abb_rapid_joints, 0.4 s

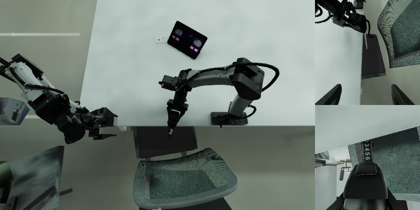R joints 70 104 63 -54 -51 89, -20 -82 88, -75 22 -63, -34 -94 9, 43. L joints -132 47 51 -56 -30 -30, -81 184 221, 3 -73 -69, -100 1 -5, 76. Camera -205 2 856, 32 0 -95, 0 -100 0
T_ROB_R: MoveAbsJ [69.7,104.2,63.0,-54.4,-50.9,89.4], vmax, fine, tool0;
T_ROB_R: g_MoveTo 43.2;
T_ROB_L: MoveAbsJ [-132.2,47.5,50.6,-55.8,-30.5,-29.9], vmax, fine, tool0;
T_ROB_L: g_MoveTo 75.7;

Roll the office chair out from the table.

T_ROB_R: MoveAbsJ [68.7,106.3,59.4,-48.6,-50.1,87.9], vmax, fine, tool0;
T_ROB_R: g_MoveTo 0.0;
T_ROB_L: MoveAbsJ [-132.2,47.5,50.6,-55.7,-30.5,-30.0], vmax, fine, tool0;
T_ROB_L: g_MoveTo 75.4;
